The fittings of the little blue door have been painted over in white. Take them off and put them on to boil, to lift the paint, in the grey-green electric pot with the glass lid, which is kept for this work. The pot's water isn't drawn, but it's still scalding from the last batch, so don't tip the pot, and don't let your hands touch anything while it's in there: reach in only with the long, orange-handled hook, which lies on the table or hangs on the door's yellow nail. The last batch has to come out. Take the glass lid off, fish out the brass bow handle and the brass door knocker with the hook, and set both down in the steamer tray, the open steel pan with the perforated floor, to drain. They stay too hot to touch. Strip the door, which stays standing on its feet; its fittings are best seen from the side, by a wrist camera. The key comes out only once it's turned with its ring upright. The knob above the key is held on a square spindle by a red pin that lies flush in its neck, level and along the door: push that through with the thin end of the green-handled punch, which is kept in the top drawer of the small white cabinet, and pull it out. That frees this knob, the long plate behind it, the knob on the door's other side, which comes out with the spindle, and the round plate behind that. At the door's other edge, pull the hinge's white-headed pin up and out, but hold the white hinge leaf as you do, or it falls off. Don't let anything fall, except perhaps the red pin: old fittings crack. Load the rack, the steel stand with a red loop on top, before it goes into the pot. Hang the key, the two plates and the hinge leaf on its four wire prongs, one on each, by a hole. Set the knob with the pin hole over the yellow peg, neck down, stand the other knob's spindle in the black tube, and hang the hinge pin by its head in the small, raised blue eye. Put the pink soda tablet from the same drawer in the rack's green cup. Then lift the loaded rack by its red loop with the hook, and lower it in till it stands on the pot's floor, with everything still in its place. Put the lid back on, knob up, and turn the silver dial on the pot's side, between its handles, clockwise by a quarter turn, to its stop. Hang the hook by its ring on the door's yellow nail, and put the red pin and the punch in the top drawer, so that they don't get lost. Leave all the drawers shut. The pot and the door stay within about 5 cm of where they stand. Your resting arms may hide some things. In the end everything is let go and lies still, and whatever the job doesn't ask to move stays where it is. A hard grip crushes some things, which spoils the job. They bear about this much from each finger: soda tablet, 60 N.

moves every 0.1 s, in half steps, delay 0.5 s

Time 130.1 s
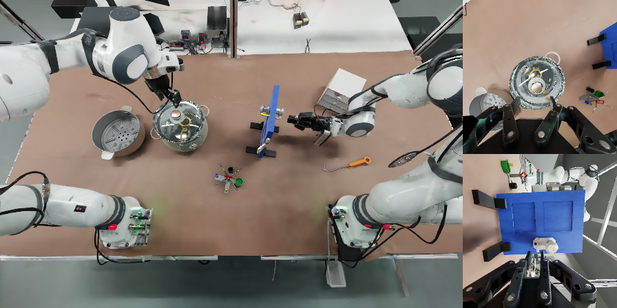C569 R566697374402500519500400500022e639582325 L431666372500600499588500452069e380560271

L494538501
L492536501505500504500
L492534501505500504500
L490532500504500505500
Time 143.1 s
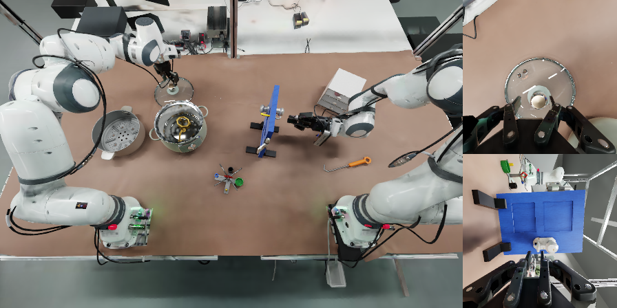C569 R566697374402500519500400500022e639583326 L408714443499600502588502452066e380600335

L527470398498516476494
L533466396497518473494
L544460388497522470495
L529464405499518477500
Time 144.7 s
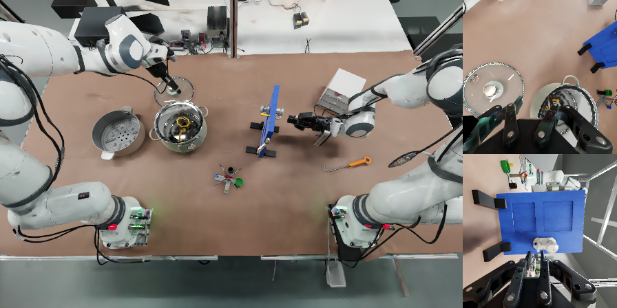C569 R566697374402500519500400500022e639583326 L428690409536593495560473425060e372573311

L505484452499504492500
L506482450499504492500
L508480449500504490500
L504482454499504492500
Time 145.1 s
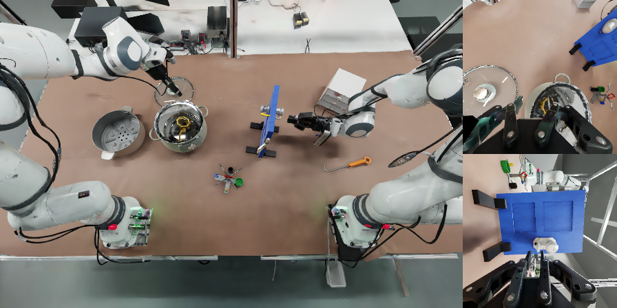C569 R566697374402500519500400500022e639583326 L431688404540591494555471422060e372571308

L499484457499502494500
L498486462
L499488464
L497488466
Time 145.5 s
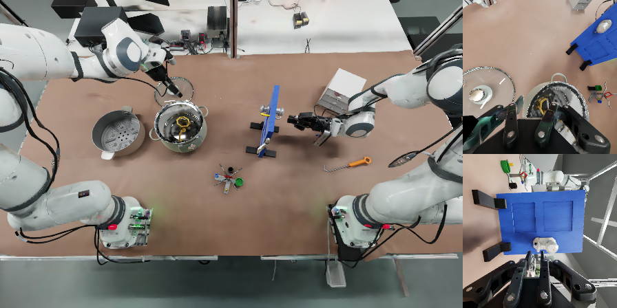C569 R566697374402500519500400500022e639583326 L432688402542590493553469421056e372571307

L497488466
L497488466
L497488466
L499488467
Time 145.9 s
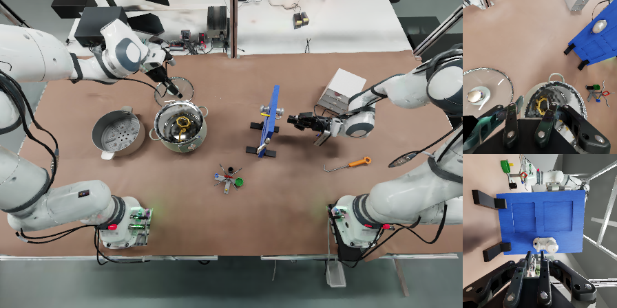C569 R566697374402500519500400500022e639583326 L432687401543590493551469420056e372570305

L499488467
L497490470
L497490473
L499492477
L498492482
L499494484
L499494487
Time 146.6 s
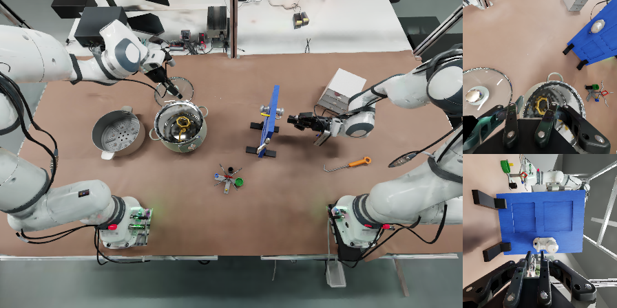C569 R566697374402500519500400500022e639583326 L432687399544590493551469420056e372569304

L499494487
L501494488
L501494488
L501494488
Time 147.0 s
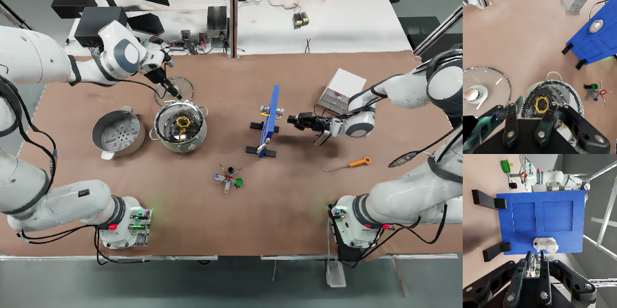C569 R566697374402500519500400500022e639583326 L432686398544590493551469420056e372568303

L501494488
L501494488
L500496490
L499496492
L498498496
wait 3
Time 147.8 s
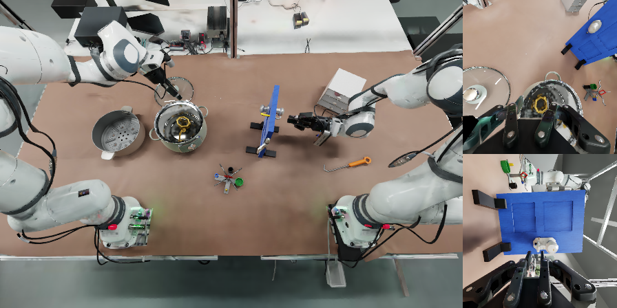C569 R566697374402500519500400500022e639583326 L432686397545589492551468420056e372568302

hold
L506500499500502497500e500502503
L520500497499504494500e503504507
L539500494499510487500e506506512
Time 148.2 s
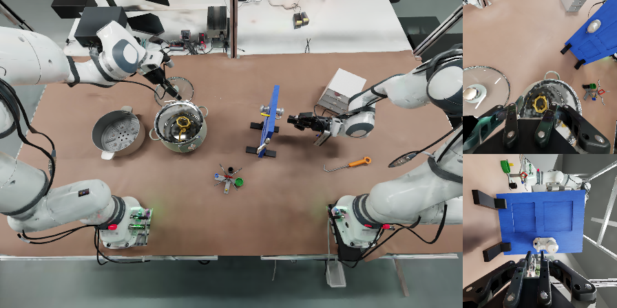C569 R566697374402500519500400500022e639583326 L432685397545589492551468420056e373568302

L563502491500514480500e510510520
L587504489502520474500e515516531
L607506489502524470500e521522540
L626510490501526464500e527530552
L639510492503528458500e533536561
L648512496507528456500e541542567
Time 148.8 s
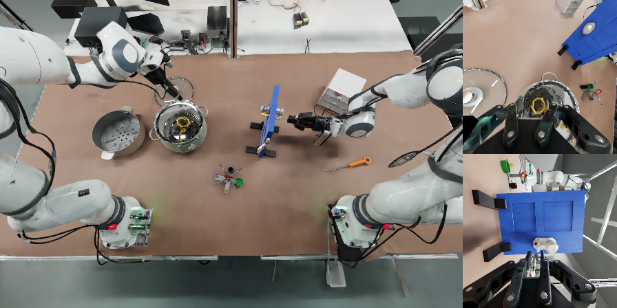C569 R566697374402500519500400500022e639583326 L435685395548587491547465419056e373568302

L654514498511528454500e550548568
L657516498514528453500e558550567
L658516496517526453500e566554563
L654518498520522455500e573554556
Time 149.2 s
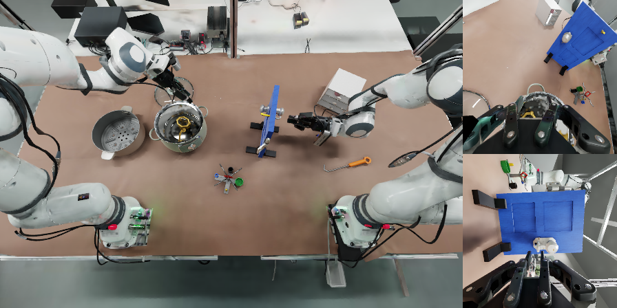C569 R566697374402500519500400500022e639583326 L450683390561578486530460413056e376569303

L649520499523518458500e578556549
L642522499525516462500e581554541
L633524497527514466500e583554533
L622526499529510469500e580552526
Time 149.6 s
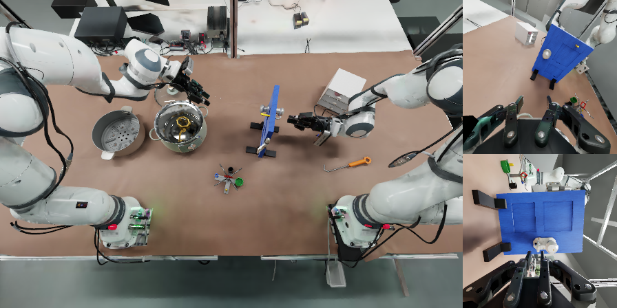C569 R566697374402500519500400500022e639583326 L474681387577560481507462408056e382573309

L609528500529508474500e576550521
L596530500525506479500e570546516
L579530500522506484500e562542513
L563532501518504488500e553538512
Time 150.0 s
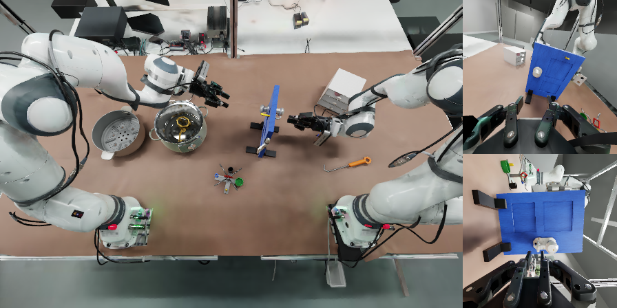C569 R566697374402500519500400500022e639583326 L496679384589542480490475404056e392578313

L542534503514504495500e542532510
L526536504507502500500e530526509
L514536505
L509536504
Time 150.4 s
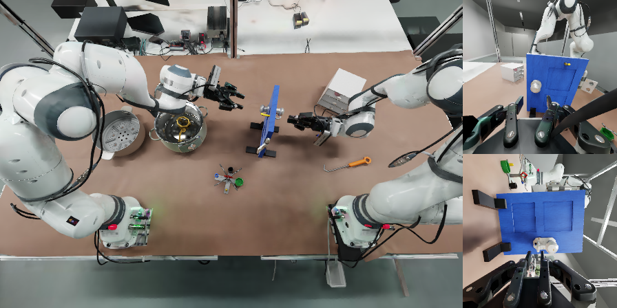C569 R566697374402500519500400500022e639583326 L512677382594529483485492401056e401582314

L508536503
L509536501498502506500
L509536501498502506500
L509536501498502506500
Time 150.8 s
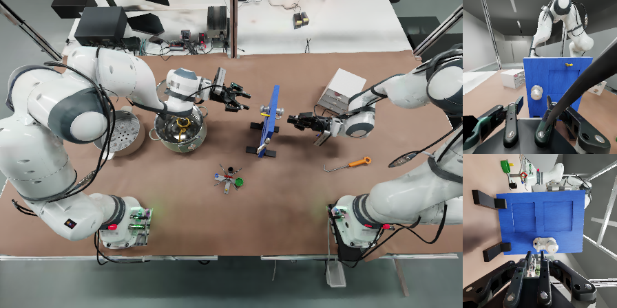C569 R566697374402500519500400500022e639583326 L518677382596525485484500401056e405584314

L509538501498502506500
L510538500498502506500
L510534500
L507530500
L507526500
L506526502
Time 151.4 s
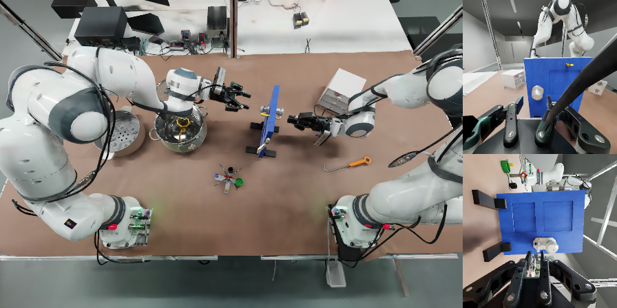C569 R566697374402500519500400500022e639583326 L518677383596525485484501401056e405584314

L507524500
L507526500
L506526499
L506526499
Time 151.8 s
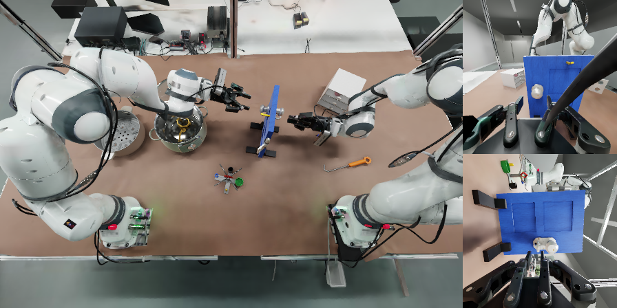C569 R566697374402500519500400500022e639583326 L518678383596525485484501401056e405585315

L506526499
L506526499
L506526499
L507522500
L506516502
L503508502
L500504503
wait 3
